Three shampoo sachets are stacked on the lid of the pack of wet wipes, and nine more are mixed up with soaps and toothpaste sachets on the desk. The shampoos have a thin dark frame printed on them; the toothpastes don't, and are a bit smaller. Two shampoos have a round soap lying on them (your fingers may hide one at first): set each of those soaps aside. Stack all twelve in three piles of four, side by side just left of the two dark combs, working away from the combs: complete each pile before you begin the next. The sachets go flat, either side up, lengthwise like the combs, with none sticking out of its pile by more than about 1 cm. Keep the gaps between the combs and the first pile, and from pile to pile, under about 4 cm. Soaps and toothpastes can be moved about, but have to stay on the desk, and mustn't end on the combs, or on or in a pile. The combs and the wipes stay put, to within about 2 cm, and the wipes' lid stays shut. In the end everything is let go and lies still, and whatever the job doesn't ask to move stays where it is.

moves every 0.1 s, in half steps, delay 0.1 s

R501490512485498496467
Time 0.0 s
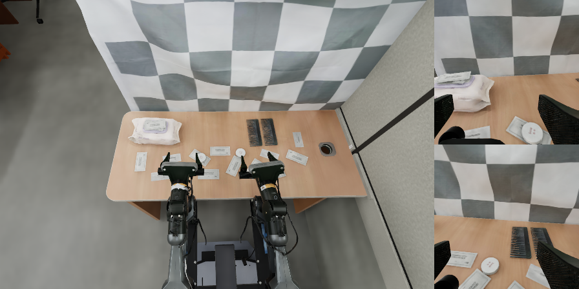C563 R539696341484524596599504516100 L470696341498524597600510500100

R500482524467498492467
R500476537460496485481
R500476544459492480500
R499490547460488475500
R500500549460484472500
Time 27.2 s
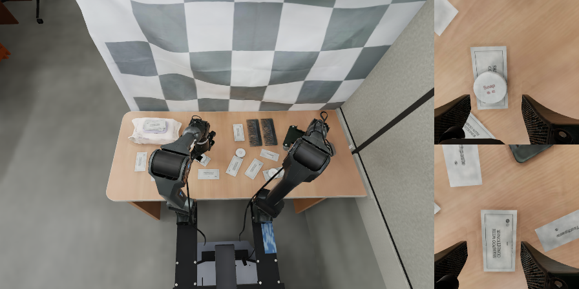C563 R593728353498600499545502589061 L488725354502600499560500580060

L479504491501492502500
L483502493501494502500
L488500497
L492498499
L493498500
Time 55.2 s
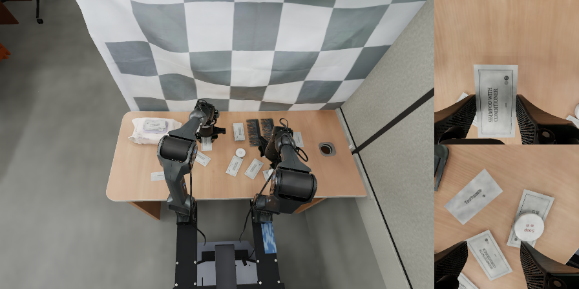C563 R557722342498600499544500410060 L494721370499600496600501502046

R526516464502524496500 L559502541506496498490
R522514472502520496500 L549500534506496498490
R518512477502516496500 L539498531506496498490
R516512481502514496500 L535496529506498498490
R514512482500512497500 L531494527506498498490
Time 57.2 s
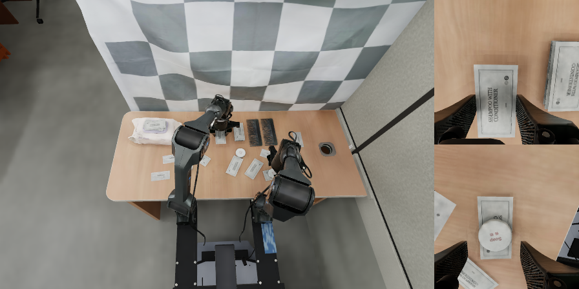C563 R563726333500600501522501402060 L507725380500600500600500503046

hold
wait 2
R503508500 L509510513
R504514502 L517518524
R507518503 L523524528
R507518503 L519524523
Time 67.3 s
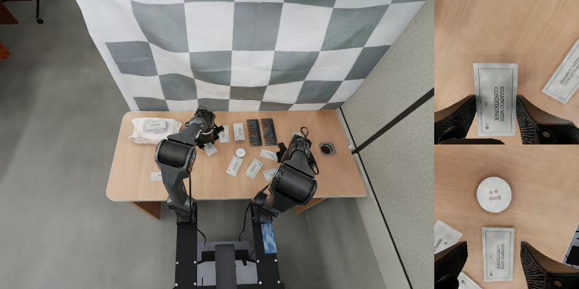C563 R573726336502600500523500403061 L494724366501600501587499549046

R469504495 L539494531499538498490
R478504496 L537494528500534500490
R483502500 L533494526500530500490
R484502502 L535496529500532500490
R488502504 L527494520499524498490
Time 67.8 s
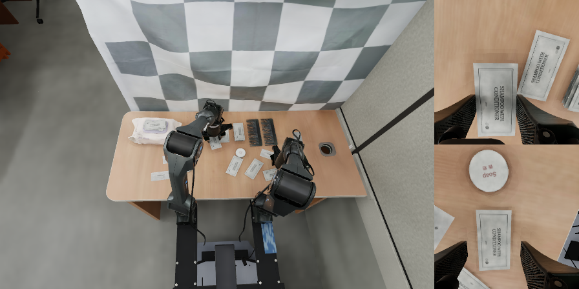C563 R567727334501600498522498403061 L501725373501600500597499525046

R491500504 L523494515499520498490
R492500503 L521494512499518498490
R492498503 L521492512499518498490
R493498505 L521492512499516498490
R495498503 L521492512499514498490
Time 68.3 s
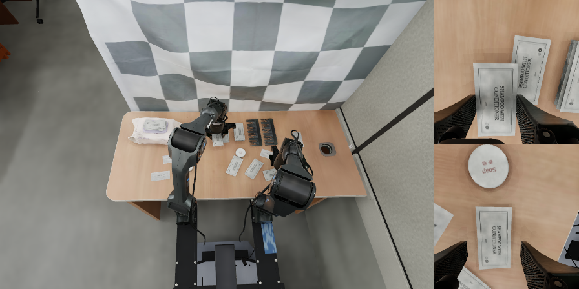C563 R567728334501600499522498402061 L504725377500600500599500512046

R495498503 L523494511499514498490
R495498503 L523492511499514498490
R495498503 L519492506499512498490
R496500501 L514490502500508497490
L509490499
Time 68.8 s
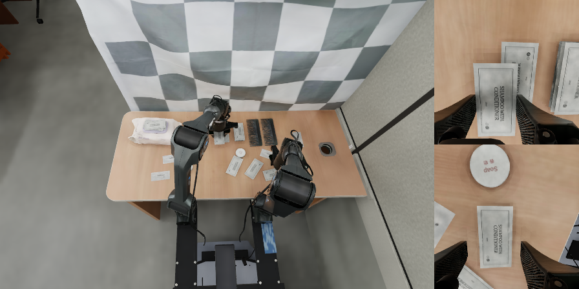C563 R566727334501600499522499402061 L506726379500600499600500505046

L509490499
L509490499
L509490499
L509490499
L507490500
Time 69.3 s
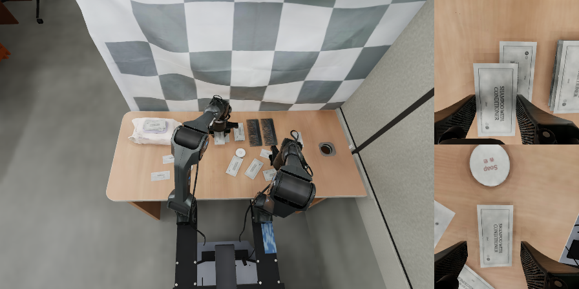C563 R566727334501600500522499402061 L506726379501600499600499504046

L504492499
L501494502
L501496502
hold
hold
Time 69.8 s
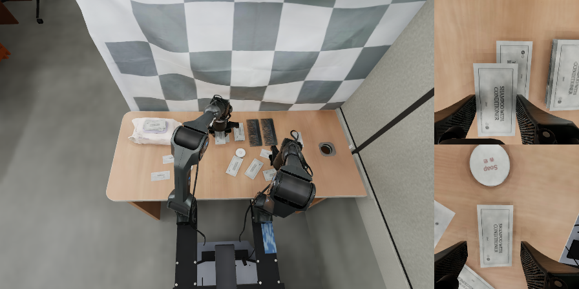C563 R566727334501600500522499402061 L507725379501600499600499503046

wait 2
R501508502 L509508513
R501516502 L516516523
R501520502 L521522526
R500520500500500503500 L518526522497498500490
R502518499 L514524517
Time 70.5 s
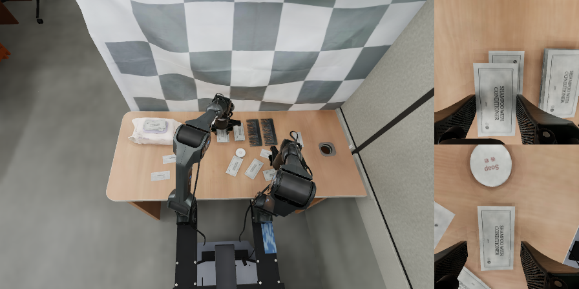C563 R566729334501600501522500402061 L510726383502600501600498502046

R502516499 L510520515
R502512499 L506516508
R500514497 L505518504
R500518497 L503522500
R502522496 L503526500
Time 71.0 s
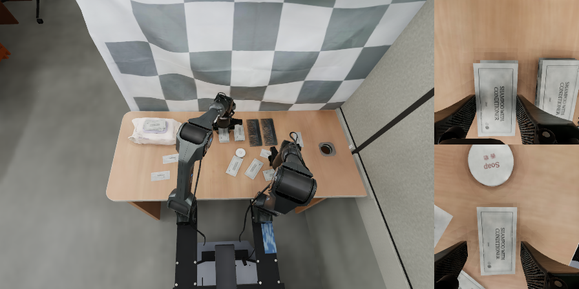C563 R566731335501600501521501402061 L511728385502600500600498503046

R502520496 L502526503
R503514498 L501520502
R502508499 L502516503
R502506499 L502512503
R502504496 L502512503
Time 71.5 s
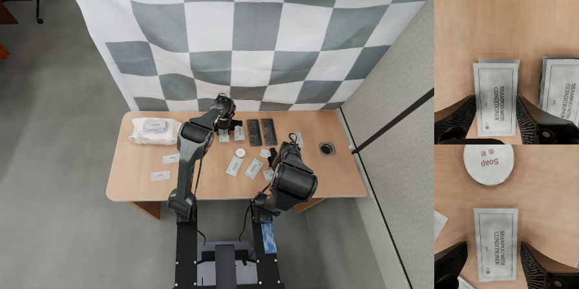C563 R566734335500600501521501402061 L511730384501600498600499503046

R502504496 L502510503
R502504496 L502512503
R500504497 L501510502
L501506502
hold
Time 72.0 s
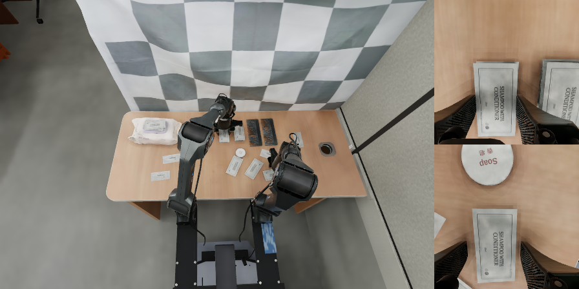C563 R566734334500600500521500402061 L512731385502600499600498503046

hold
hold
hold
R500500500500500500475 L499500498500502500516
R500500500500500500475 L499500498500502500516
R500500500500500500487 L499500498500500500511
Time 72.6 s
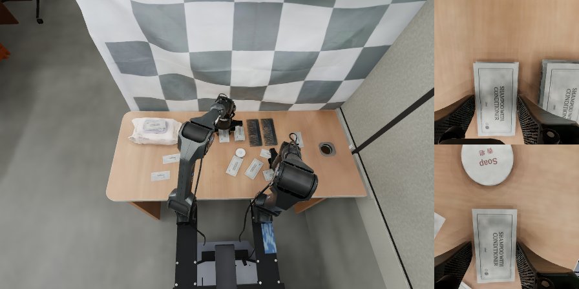C563 R566734334500600500521500402048 L512732385502600499600498504055

R500500500500498500491
R500500500500498500491
R500500500500498500491
R495478503500492500490 L493476500500494500500
R491454509500484500490 L486454500501484502500
R474438526502470499490 L461442501500470503500
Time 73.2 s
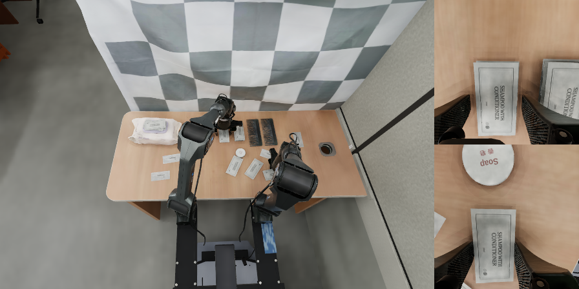C563 R566733334500600500523500403046 L512731385502600499600498505060

R459432539500458500490 L438438503501456504500
R446442548500452500490 L416448503502450506500
R441452552500452500490 L408458502501446509500
R436468555500452500490 L404466497500448510500
R435482557499454498490 L403468495500448510500
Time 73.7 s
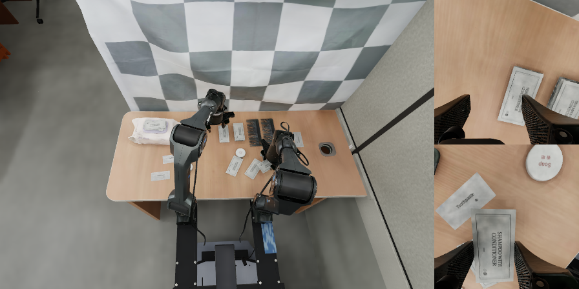C563 R556723344500600501553501415046 L499721386500600501593500537060

R435490557499454498490 L403468495503450510500
R436492555500454500490 L405468494503450510500
R436492555500454500490 L405468494503450510500
R438492554500454500490 L404468493501448509500
R437492553500456500490 L405468491503448508500
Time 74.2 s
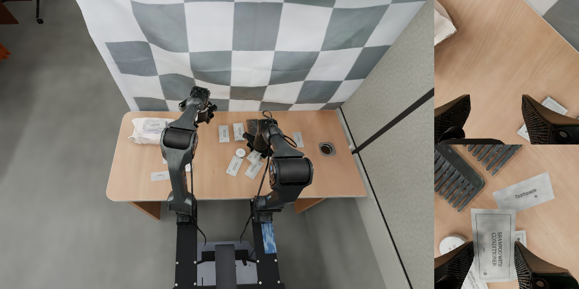C563 R545723354500600501575500434046 L483716387495600503577502564060

R438492551500458500490 L405468491503450508500
R440492550500458500490 L407468493504450509500
R442492549500458500490 L408468492506450508500
R442490546500460500490 L410464495509452509500
R444490545500460500490 L410462498511452509500
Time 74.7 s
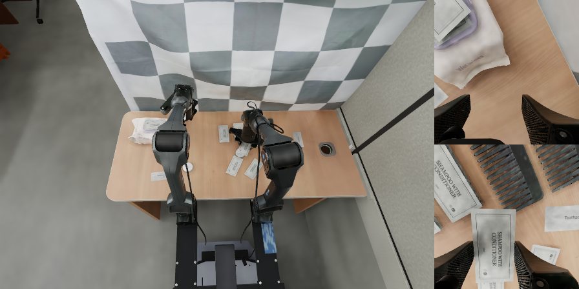C563 R533724365500600501592500461045 L465711387490599504548501588060

R445492544498462501490 L410466498511452509500
R447494543498462501490 L409470496510452507500
R449496539500464500490 L407476497507452507500
R450498536500466500490 L409480496507454507500
R465496523500478500490 L433484496505466507500
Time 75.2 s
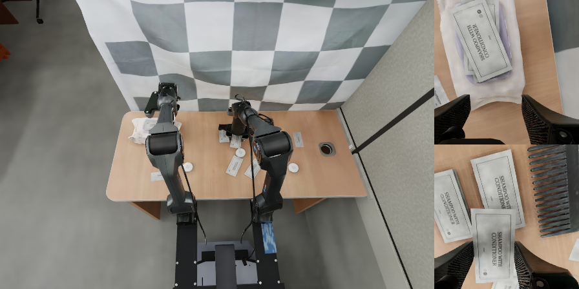C563 R523725374499600500599501485045 L448706387485599508518495598060

R471496521500482500490 L442492495502470506500
R474496519500484500490 L446494497501472504500
R474496519500482500490 L445496495501474504500
R478494513500486500490 L455496495501480504500
R481492508500488500490 L461496494498482504500
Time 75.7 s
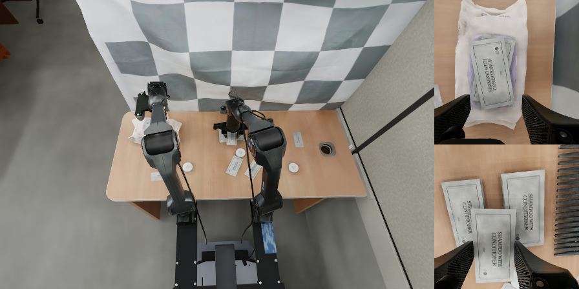C563 R519727378499600499600501496045 L438705387482598508500492600060

R485492506500492500490 L465496496498484504500
R486492508500492500490 L468496496500484503500
R486490508501492502490 L468496493500486503500
R487490507501492502490 L470496492498486504500
R486490505501494502490 L471496494498488504500
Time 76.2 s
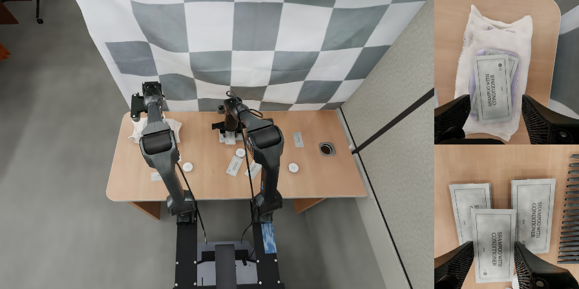C563 R517727379499600499600501500045 L434705387481598508492491599060

R486490508502494499490 L469496495498488504500
R486490505 L477498495498490504500
R489488505 L483498493498492504500
R492488503 L485496493498496504500
R494488502 L488498494
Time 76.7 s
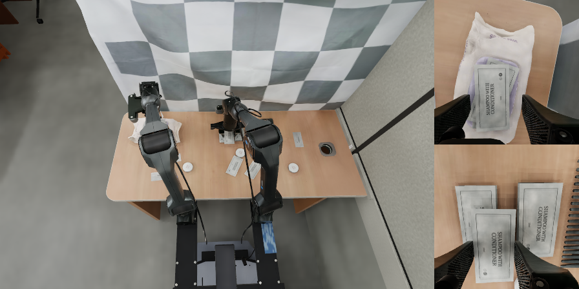C563 R516728379499600499600501502045 L432705387480598507487490599060

R496488501 L488498494
R496488501 L488498494
R496490501 L491498494
R497492502 L495498496
R500494503 L498498497
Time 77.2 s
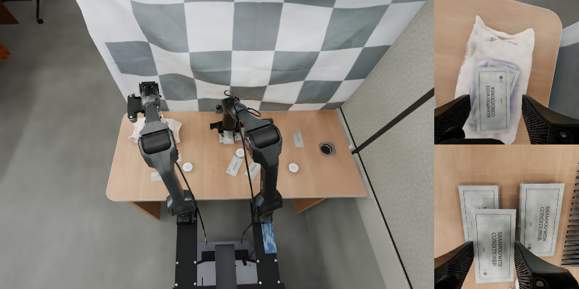C563 R515727379499600499600501503045 L431705387479598507487490599060

R501496502
hold
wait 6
R491506511 L504508499496498501500
R484512519 L509516499494498502500
R480516524 L512520499493498505500
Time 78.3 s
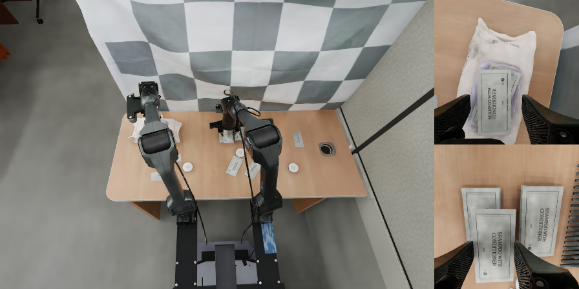C563 R514726381499600500600501503045 L430706386478597505486492599060

R481520521 L514520500493498505500
R484518516 L513518498492498503500
R487516512 L512518496494500502500
R490516507 L508520494493500500500
R493518505 L508524494492502499500
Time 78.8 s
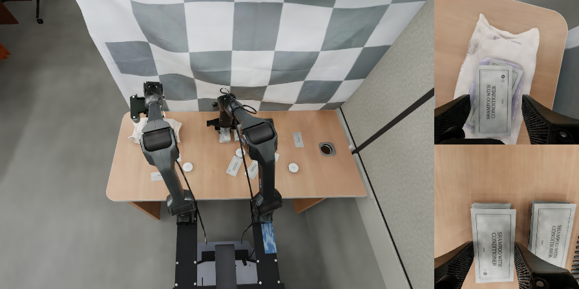C563 R511729385499600500600501504045 L432708387476597502484494599060

R495520503 L508526494492502499500
R495518503 L508522494492502499500
R497514502 L508516494494502499500
R497510502 L507512495
R497508502 L507508495
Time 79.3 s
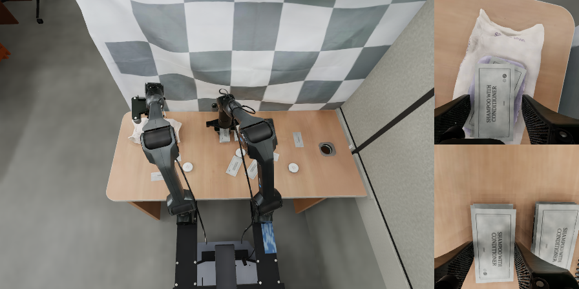C563 R511730384500600499600500504045 L432710387476597500484496599060

R497508502 L507508495
R497508502 L507508495
R498506504 L504506495
R498504504 L503504498
R498502504
hold
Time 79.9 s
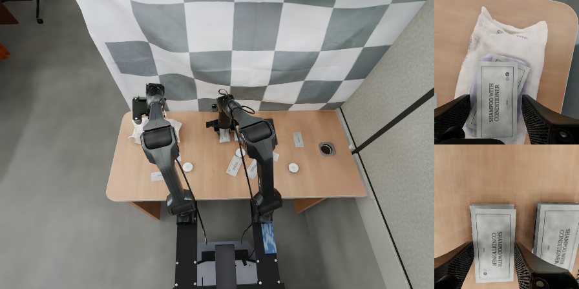C563 R511731384500600498600500503045 L433711386476597499485498599060

hold
R500500500501498502516 L500500500500500500479
R500500500500498500516 L498500501500500500479
R500500500500498500512 L498500501500500500489
L500500500500500500494
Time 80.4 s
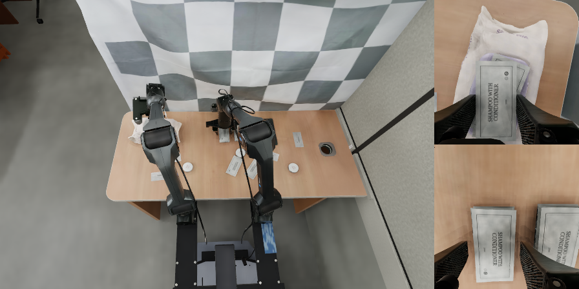C563 R511732385500600499600500503060 L433712386477597499485498599046

L500500500500500500493
L500500500500500500493
L498500501500500500504
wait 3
L500498500500500500490
R505478494500504500500 L511490495500508500490
R509458489500508500500 L523480491500516497504
R523450467500518500500 L540484484498526497500
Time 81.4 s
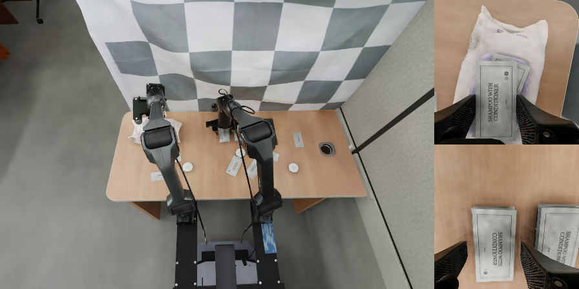C563 R511730385499600500600501504061 L434711386477597499487498599046

R538452446498526501500 L554490479498536494500
R543466443497526500500 L553496482498532494500
R551484437497530500500 L558500485500534493500
R553494430497530500500 L561500489503538493500
R547500439497528500500 L554498493504534492500
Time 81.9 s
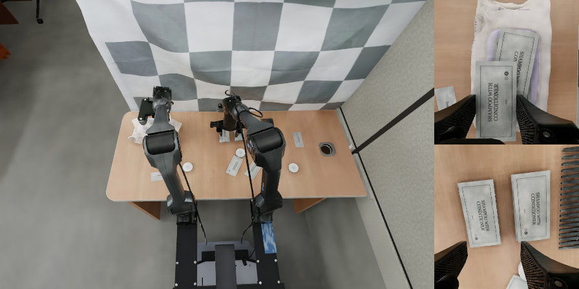C563 R518723373500600499599500488061 L444711380479598499510503599046

R547500442500528500500 L559500493504538492500
R550500442503530500500 L566500492505540494500
R541500454503524500500 L555500495505532494500
R542500453503524500500 L561500496505536494500
R544500449503526500500 L565502495505540494500
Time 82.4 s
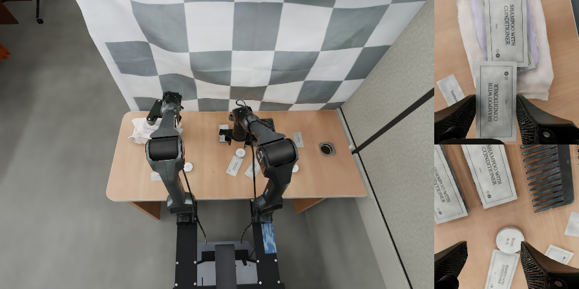C563 R526722363500600499597500474061 L453712378483598502532504595046

R549500441503528500500 L577504494505548494500
R550502440500528500500 L583504495507550493500
R546504445500526500500 L585504498508550494500
R543506450500524500500 L583504500508550494500
R538512453502522499500 L583506502508550494500
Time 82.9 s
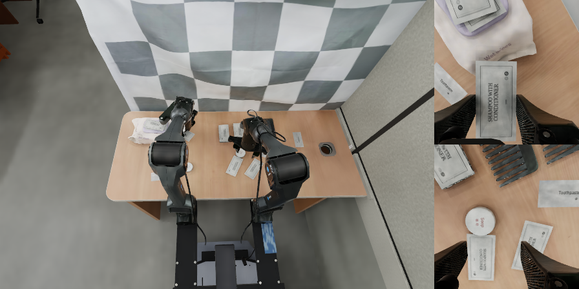C563 R534722352499600499591500459061 L468714375487599507560502580046

R534514458502522499500 L581508503508550494500
R530518463502520499500 L582510505508550494500
R528518467503518500500 L581512506509548496500
R525518473503516500500 L580514509509548496500
R521516475502514499500 L579516510509548496500
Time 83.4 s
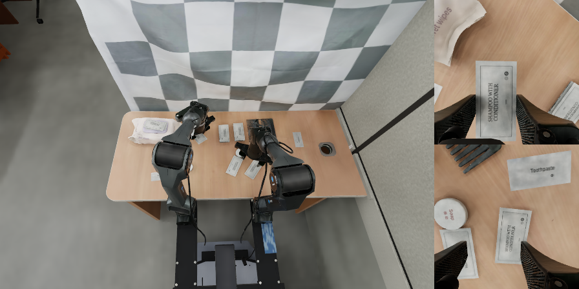C563 R540724344499600500586501448061 L483716375492599513584500555046

R518514480500512500500 L578518513509548499500
R517512483500512500500 L577520511509546499500
R513510488500508500500 L556514509506530498500
R509508491502506499500 L549512510506528498500
R507506493 L543510511506526498500
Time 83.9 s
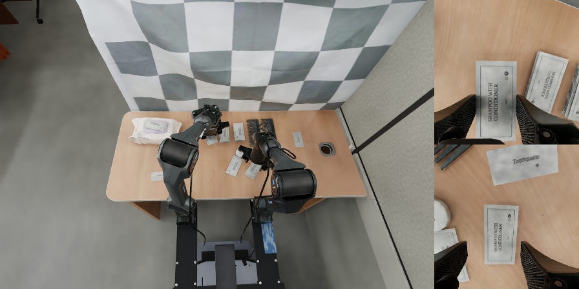C563 R543726341499600500583501444061 L496720376496598518596499528046

R507506493 L544510513508526497500
R507506493 L535506512508520497500
R505504494500506500500 L531504512508518497500
R505504494 L528502512508516497500
R505504494 L528504512506514498500
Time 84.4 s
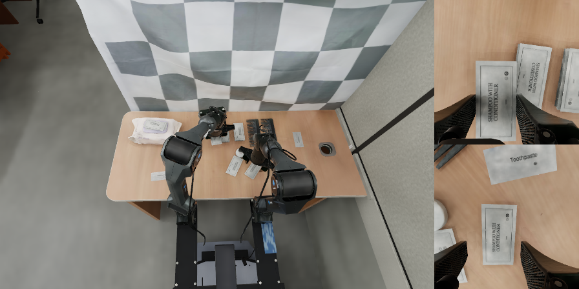C563 R543727340499600500582501443061 L502722376499598520599499514046

R504504495 L527504513506514498500
R502502496 L527502513506514498500
R503502498 L525500514508514497500
L523498515508512497500
L518496514508508497500
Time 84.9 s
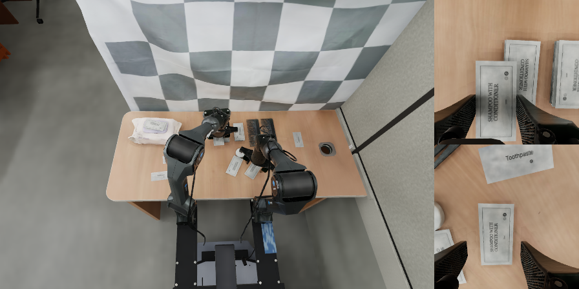C563 R544727340499600500581501441061 L505724376499598520600499507046

L514494512508506497500
L511492512508504497500
L510492510505502497500
L509494509505502497500
L509494509505502497500
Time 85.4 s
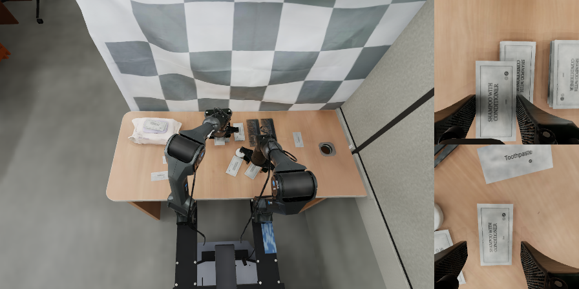C563 R544728340499600500581501441061 L506724377500598521600499505046

L509494509
L506494505
L505496504
hold
hold
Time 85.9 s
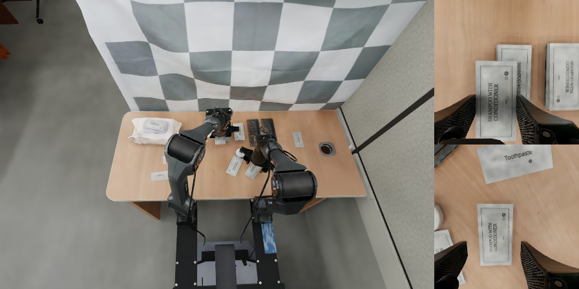C563 R544728340499600500581501441061 L507724378501597523600498503046

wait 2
R500508500 L509506513
R500516503 L517510524
R500520503 L521514529
R501522502 L517516524500500500500
R500518500 L511516519
R500516500 L509514516
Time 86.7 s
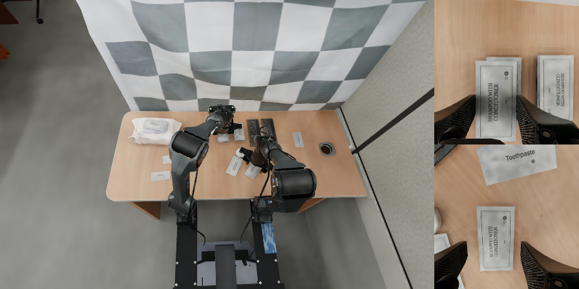C563 R544730340499600502581502441061 L511725383502597524600498503046

R500512500 L507510510
R499514498 L503510505
R500518497 L502512503
R500522497 L502516503
R500522497 L502516503
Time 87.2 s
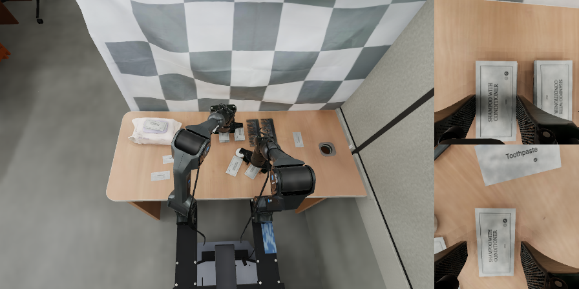C563 R544732340499600502581502441061 L512727385502597524600497502046

R499516498 L501512502
R500510500 L500508500
R499506498 L500504500
R500504497 L499504498
R500504497 L497504500
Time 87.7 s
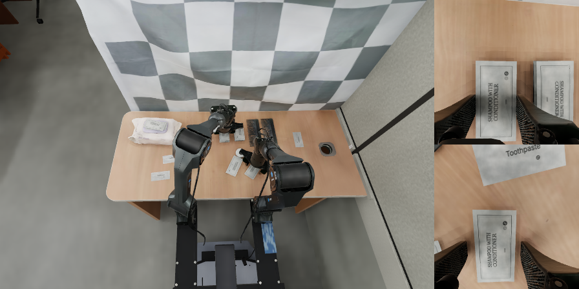C563 R544734340499600502581502441061 L512728385502597524600497502046

R500504497 L497504500
R500504497 L497504500
hold
hold
hold
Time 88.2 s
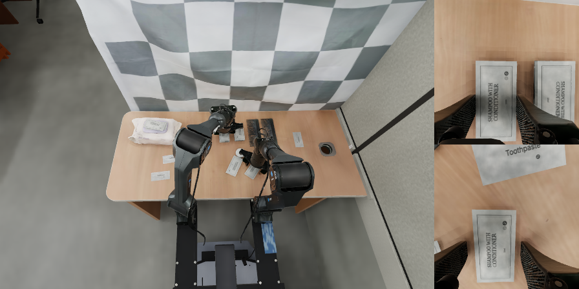C563 R544734340499600501581501441061 L512728385502597524600497503046

R499502498497500500475 L500500500499500498515
R499502498497500500475 L499500498499500498515
R499502498500500500486 L499500498500500500510
R497502500500500500491
R497502500500500500491
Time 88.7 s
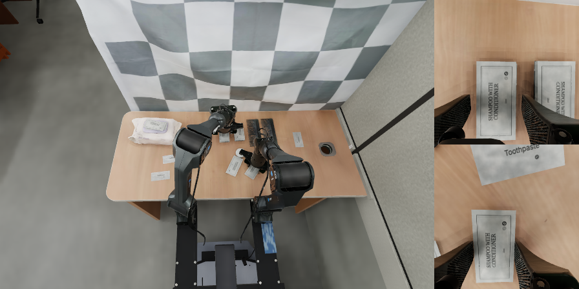C563 R544734340500600501581501441046 L512728385502597524600497503060

R498502501500500500491
R493478505500496500490 L487482499499494498500
R489456508498492501490 L476462500498488497500
R470442524500482500490 L453456499497478495500
R455436537500476500490 L434456498495470493500
R447440540501474502490 L432464497494468495500
R439454546501474502490 L427468494494464495500
R433472548498472501490 L424472490491462494500
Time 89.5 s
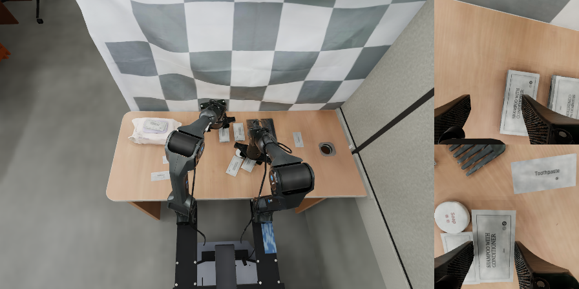C563 R537724348500600502588501453046 L500721387501597523598494521060

R435482544497474502490 L431472490491466494500
R432488546497474502490 L429472490491464494500
R429490548498474501490 L424470490494462495500
R437492543498478501490 L435470495497466495500
R439492541500478503490 L433468496497466495500
